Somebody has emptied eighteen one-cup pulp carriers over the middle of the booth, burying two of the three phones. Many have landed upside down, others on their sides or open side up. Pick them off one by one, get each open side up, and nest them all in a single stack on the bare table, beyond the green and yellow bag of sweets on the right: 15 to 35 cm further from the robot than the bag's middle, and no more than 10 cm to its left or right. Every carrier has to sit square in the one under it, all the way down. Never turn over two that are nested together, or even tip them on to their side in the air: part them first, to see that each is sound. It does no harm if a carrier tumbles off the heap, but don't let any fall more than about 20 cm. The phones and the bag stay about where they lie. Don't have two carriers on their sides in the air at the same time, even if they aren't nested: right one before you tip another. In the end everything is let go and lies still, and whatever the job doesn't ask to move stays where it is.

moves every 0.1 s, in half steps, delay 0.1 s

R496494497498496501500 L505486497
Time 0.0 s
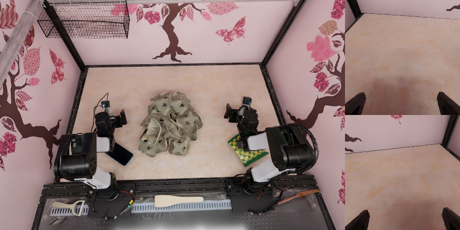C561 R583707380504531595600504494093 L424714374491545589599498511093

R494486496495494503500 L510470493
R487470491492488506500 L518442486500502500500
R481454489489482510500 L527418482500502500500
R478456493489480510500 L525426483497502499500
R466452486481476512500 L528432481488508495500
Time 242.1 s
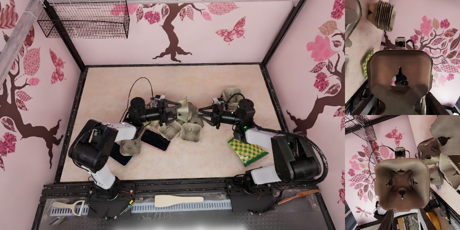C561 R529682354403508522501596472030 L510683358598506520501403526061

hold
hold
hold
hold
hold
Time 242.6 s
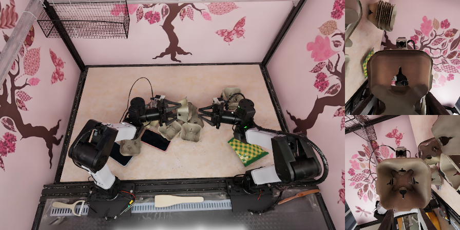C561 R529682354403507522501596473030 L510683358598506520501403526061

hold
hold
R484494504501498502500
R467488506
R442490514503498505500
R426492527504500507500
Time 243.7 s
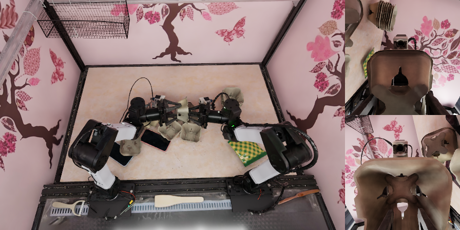C561 R514683354402506516501597474030 L510684358598506520501404526061

R489500526502508504514
R494494523502508504514
R497490520502506504508
R496492518502506504500
R496492518
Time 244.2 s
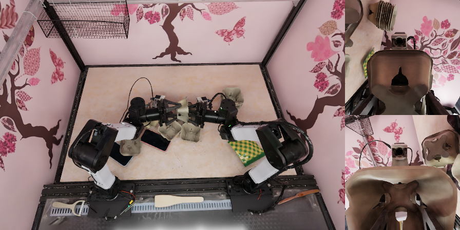C561 R512684355402506518501597474043 L510684358598506520501404526061

R495492516
R497494515
R497496508
R500498504500500500523
R501500502500500500523
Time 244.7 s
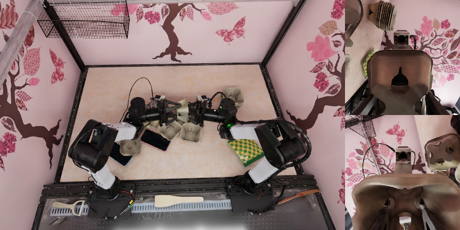C561 R511683357402504520499597475048 L510684358598506520501404526061

R500500500500500500512
R500500500500500500511
R500500500500500500511
R500500500500500500511
R500500500500498500511 L500502500500500500533
R500500500500498500511 L498502501500500500533
R507500501499500498511 L484500499500500500519
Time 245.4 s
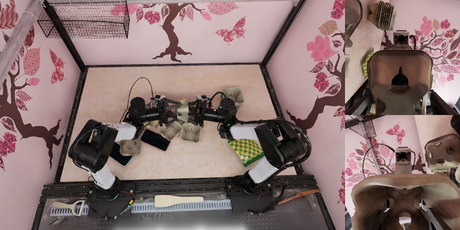C561 R511683358402504520499597475054 L510683358598506520501403526083

R518500500501500497511 L470500495
R528498502502498490511 L448496491501494506500
R534496501503496483511 L433494478501490511500
R533488499504494478511 L435492466505484522500
R529484494506492472511 L444500461505480531500
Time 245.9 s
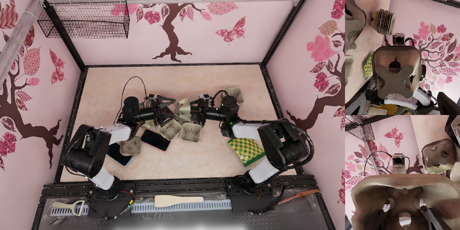C561 R514682360403508522503597475054 L502680358596508526501403525092

R529494492503490467511 L448520459500476540500
R536506491499490462511 L442544460497474547500
R544516489497490459511 L433564460492474554500
R549518486496490457511 L426576457489476557500
R557520484496488457511 L421578455491478561500
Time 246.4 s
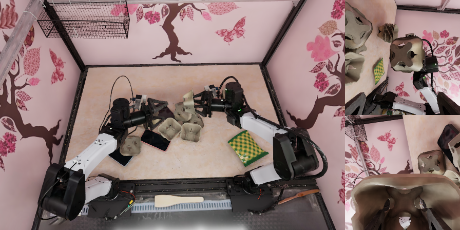C561 R520677364405525522521596482054 L492674351588523541518403517092

R564518485497488454511 L420572453491482561500
R575520489498490452511 L421566451493488562500
R582526489496490448511 L422558452495492561500
R590540492491490444511 L423554450495496561500
R596546489490490440511 L423554450495498561500
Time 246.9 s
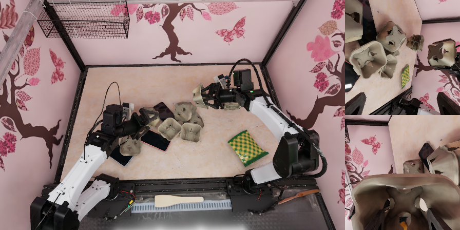C561 R532674369414547522546588490054 L479682343571550549546414520092

R571542477486490455511 L444546461494500546500
R572540474487488457511 L445544463494504546500
R579536478488488454511 L445544463493504548500
R565528482490490463511 L453532470495504539500
R574528487491492460511 L452530468496506540500
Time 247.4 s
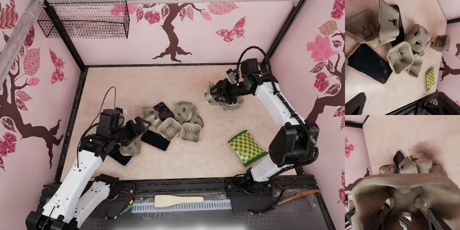C561 R546677374430568521569572493054 L469687336555568549568430521092

R578530485492492457511 L449534466496508545500
R564526485491492464511 L459528472495506539500
R572528488492494462511 L457530468494508541500
R577530488492492457511 L454532467494512546500
R585532495492492450511 L451536465492514551500
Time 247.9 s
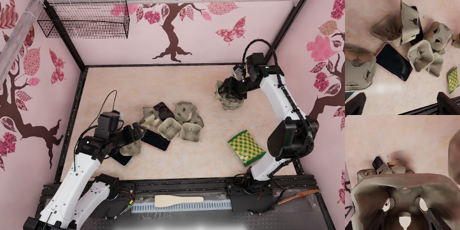C561 R558679377448582523584554497054 L461691332539579547583447519092

R587534494492494448511 L451536466491516552500
R564530485489494461511 L461528473492512542500
R558530482490494463511 L464526478491512540500
R552528483491494464511 L467526479492510538500
R550526483492496466511 L469526480491510536500
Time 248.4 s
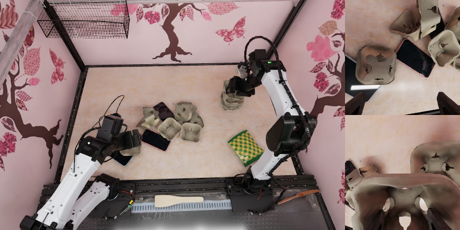C561 R570683381470592525595531501054 L455695327523587544594469512092

R537522481489498474511 L474520484492508529500
R531520482490498476511 L475520486491508527500
R528520484491498478511 L478520487491508527500
R526520485493496477511 L479520486491508527500
R521522485493496477511 L480518488491508527500
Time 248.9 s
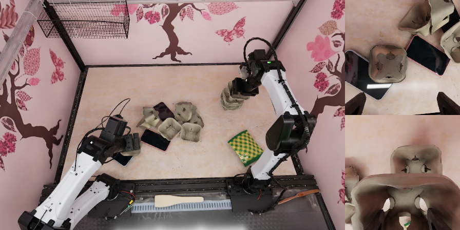C561 R577685382485596526599515502054 L453697325513590542598482507092

R516522483492496479511 L480516488492506524500
R517526480490496480511 L481516489491506522500
R518530477490498480511 L480516488491506522500
R512530476488498486511 L481514489492504520500
R509528473486498489511 L484510490492502515500
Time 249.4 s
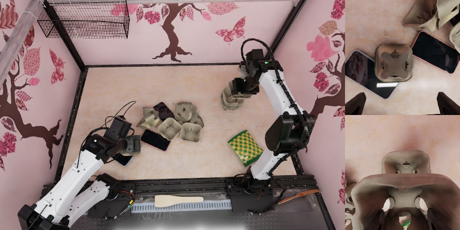C561 R579685384496596529600504503054 L451699325506592540600492503092

R506522472487498493511 L487508491493502513500
R504522473487498496511 L487508491494500510500
R502522472487498497511 L488508490494502510500
R501522470486498498511 L488510490494500510500
R500520473486498498511 L491508491495500507500
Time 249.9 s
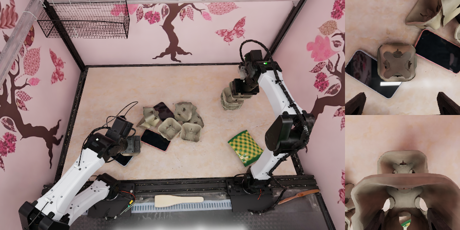C561 R580687383498596528600501504054 L451699324503592538600496503092

R501512479490500498511 L493506495496500505500
R501508484493500499511 L495504496
R501506488496500500511
R502502495498500501511
R501498497500500500511
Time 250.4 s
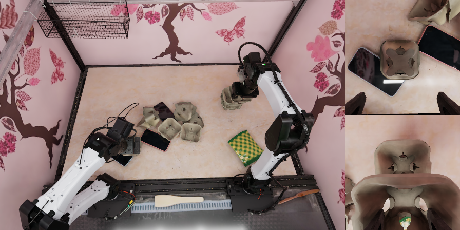C561 R580689380499597523600500504054 L450700323500593536600499502092

R500496500500500500511
R500496500500500500511
R501496502501500502511
R500496504503500501511
R500496504503500501511
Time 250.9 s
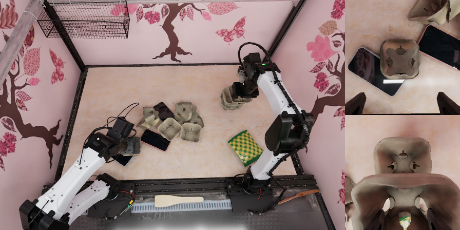C561 R580689380499598522600500505054 L450700323500593536600499502092

R500496504503500501511
R500496504503500501511
R500496504503500501511
R500496504503502501511
R500496504503502501511
R500496504502500499511
R502496504502500499511
R501496502502500499511
R499502516503500501511 L499506507
R499508530501500502511 L500514513
R498524553500500500511 L499538525
R496540567500500500511 L499556534502502499500
R498542553497500499511 L500552527
R498544535500500500511 L506548529
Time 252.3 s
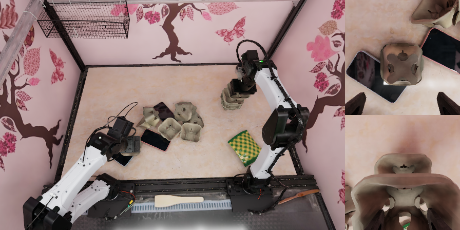C561 R579692387499597523600500505054 L448705326499594535600500503092

R498538523502500499511 L510542529505504497500
R499540521503500501511 L507542528507502496500
R500544509497500499511 L506534520
R501550502494500501511 L505526518
R500548500493500499511 L505522515
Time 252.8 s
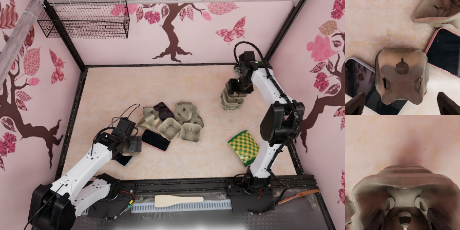C561 R579697392499597525600500505054 L449713330498593536600501502092

R501546497496500500511 L504524512
R501544497495500498511 L502524508
R502542495495500498510 L501522506
R501538497496500500511 L500522504
R500540496496500500510 L502526504
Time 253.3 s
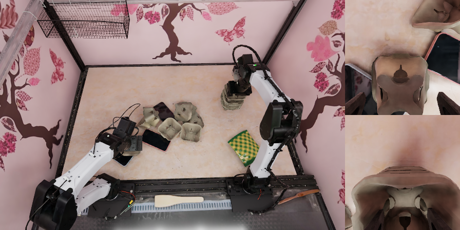C561 R579701392499597525600500505054 L449716332499593537600501502092

R499534494494500501510 L501522502498500496495
R502528495494500501510 L503516501498500496495
R502524495496500500510 L502510499499500498494
R502524495495500498510 L502510499499502498494
R501524493493500499510 L501510497499502498494
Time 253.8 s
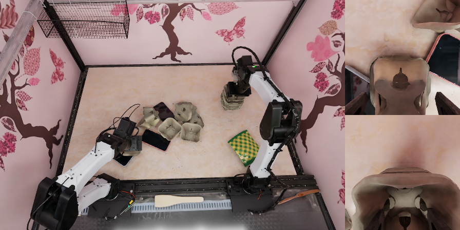C561 R579703393499597526600500505054 L449717332499593537600500502086

R503524492493500499510 L501510497499502498494
R500522491493500499510 L500508496499500498494
R501516493496500500510 L501504497499500498494
R501506497497500499510 L500502500499500498494
R500500500500500500510 L500500500500500500494
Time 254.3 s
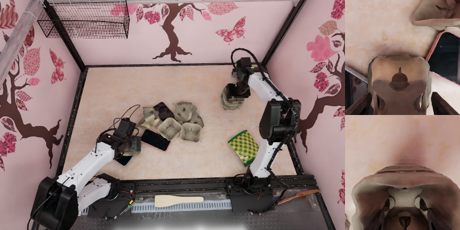C561 R579706392499597523600500505054 L449718332500593537600500502076

R500500500500500500510 L500500500500500500494
R500500500500500500510 L500500500500500500494
R500500500500500500510 L500500500500500500494
R500500500500500500510 L499500498500500500494
R500500500500500500510 L500500500500500500494
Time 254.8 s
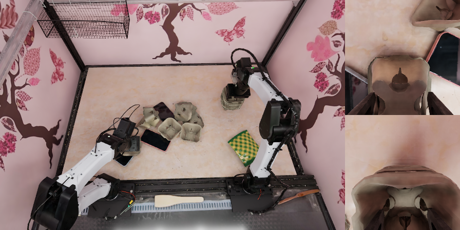C561 R579706392499597523600500505054 L449718332500593537600499502065

R500500500500500500510 L499500498498500501494
R500500500500500500510 L500500500500500500494
R500500500500500500510 L500500500500500500495
R500500500500500500510 L500500500500500500495
R500500500500500500510 L500500500500500500507
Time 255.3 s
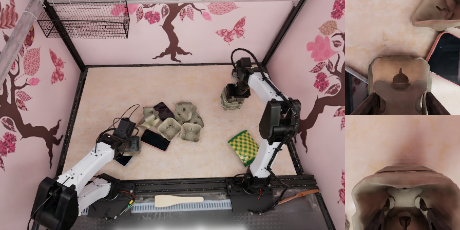C561 R579706392499597523600500505054 L449718332500593537600499502062

R500500500500500500510
R500500500500500500510
R500500500500500500510
R500500500500500500495
R500500500500500500495
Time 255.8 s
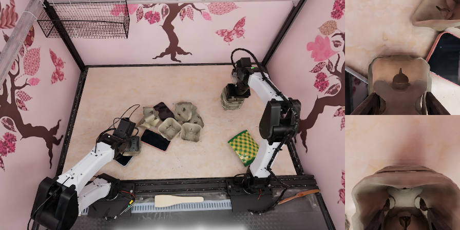C561 R579706392499597523600500505054 L449718332500593537600499502062

R500500500500500500494
R500500500500500500494
R500500500500500500494
R500500500500500500494
hold
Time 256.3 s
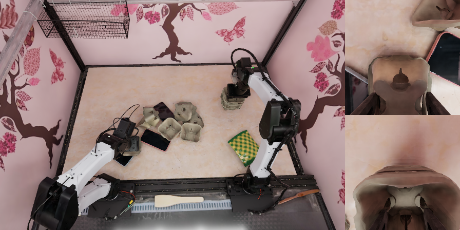C561 R579706392499597523600500505045 L449718332500593537600499502062

hold
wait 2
R500484500 L500490500
R500466500 L500480500
R495436498498500505500 L500452500499500498500
R491408500499500512500 L501424502500498496500
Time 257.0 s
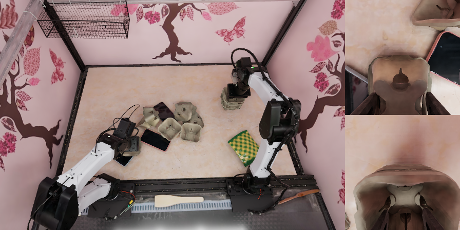C561 R579704391499597522600500505042 L449718332500593536600500502062

R476414492495502525500 L507402510503496483500
R460434480488502538500 L510398511502494472500
R464468473484500531500 L507432501498496479500
R446476469482502539500 L517438503494498471500
R430470468482502545500 L526434507494498462500
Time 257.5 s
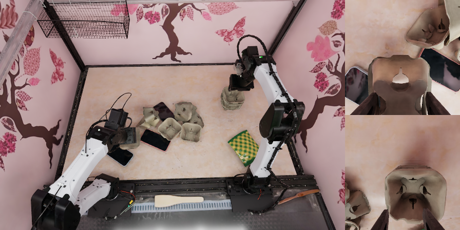C561 R576691392487597522599512504042 L450703335508592539599488506062

R413458470484504553500 L530420523496494453500
R401452470486504556500 L538418530499494449500
R418460475488502547500 L537440519498498461500
R409458472487502545500 L540448520498498461500
R402456471488502547500 L540448525497496459500
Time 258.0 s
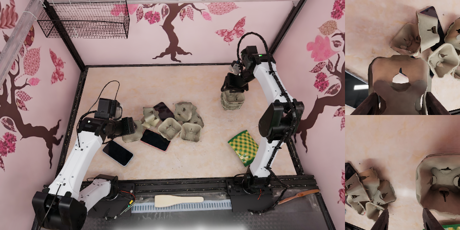C561 R564688388464592514593537499042 L453692340528588538593466511062

R409456475491502543500 L535448529498496461500
R405456472491502545495 L538446535500494460500
R402456471492502547495 L543446536502494456500
R406454469493502544494 L541448537503494458500
R401440470497502547494 L541446544505494457500
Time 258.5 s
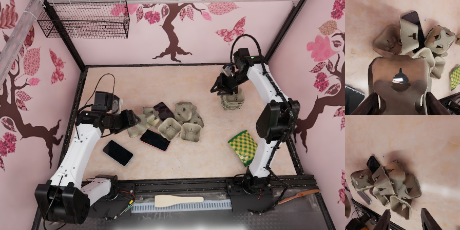C561 R549687384445583507583555493037 L458687345544582537584448517062

R398432471498502548494 L542444551506492454500
R405432472499502547494 L542446551508492458500
R401434474499502550500 L542446552509492455500
R399436473497502551500 L544446556508492453500
R409436477499502547500 L540450552507494456500
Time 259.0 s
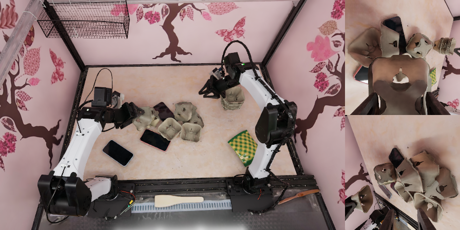C561 R533685380429570504569571487029 L464683352559571539569431522062

R406434478499502550500 L541454553508494453500
R404432479500502554500 L543456554508492449500
R422432484503500546500 L535464543505494457500
R425432485504500547500 L536468544504494455500
R427430488506500551500 L540464547506494450500
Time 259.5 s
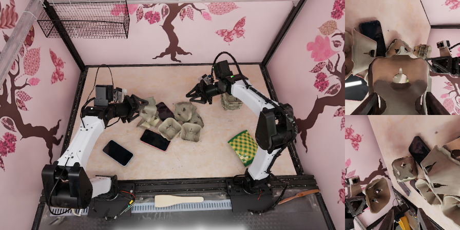C561 R517685376416554503552583478029 L470680360571556544549417526062

R427434484502500553500 L541470549506494445500
R427432484505498554500 L542470548507494443500
R435428488507498553500 L539466545510494445500
R444426491508498552500 L536460540513494446500
R453434491510498551500 L531462534515496450500
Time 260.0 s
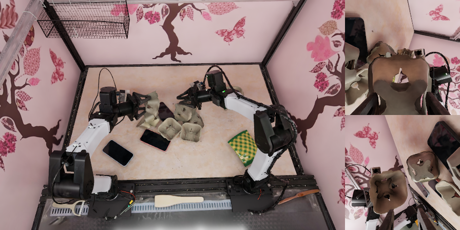C561 R506686373406534505531590470028 L475683368579536549522408533062

R460444491510496546500 L525464528517496453500
R470454493510496537500 L521462519518498464500
R478466496509494527500 L517460511518502473500
R486468494513494520500 L513460509520504481500
R489474492513494516500 L512472505518504486500
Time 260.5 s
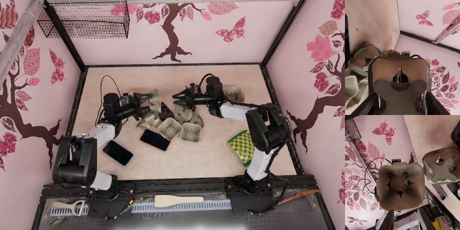C561 R501684373401515507512594468028 L477684372582519554500405533062

R490484489511494512500 L512486501512504489500
R490492489508494512500 L511492499509504491500
R489494488507494510500 L511492499509504491500
R489490488509494509500 L511486499510504493500
R492484488509494509500 L510484497511504495500
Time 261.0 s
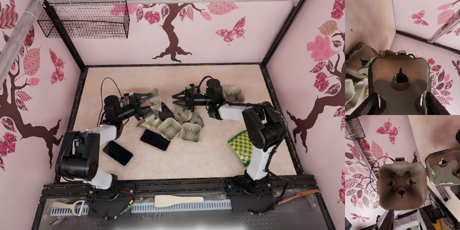C561 R500685373401511507508595469028 L478686373582514555496405531062

R492480488510494506500 L510478497511504495500
R493480490510494506500 L508480498510504497500
R495484489509494504500 L508482498507504496500
R495482489509494504500 L508484498507504496500
R495486489507494505500 L508486498505504497500
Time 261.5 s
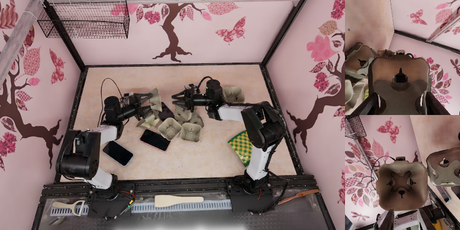C561 R500684373401509507507595470028 L478685373583512555495404529062

R496488493506496504500 L504490500
R498492496 L503494501
hold
hold
hold
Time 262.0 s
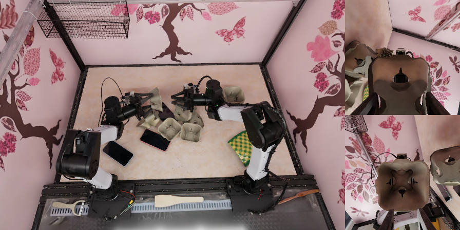C561 R499683372400507505506596473028 L479684372584510554494404527062

hold
hold
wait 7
R482496500
R467492501499498503500
R438492502
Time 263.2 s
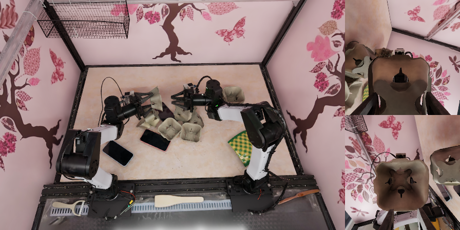C561 R498683371400507504506596473028 L479683373584510554494404527061

R418492511501500506500
R428490517501502506500
R438490520501504506500
R447490523502508504500
R456486525505508504500
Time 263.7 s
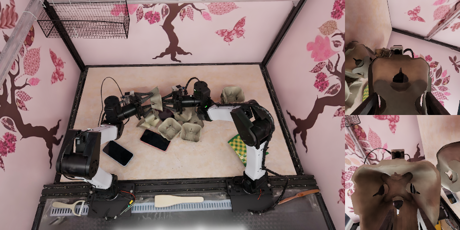C561 R485684369400506499506596472028 L479683373584510554494404527061

R464488518504506503500
R480490517502506504515
R489492519501506502515
R493494517501506502509
R493492517
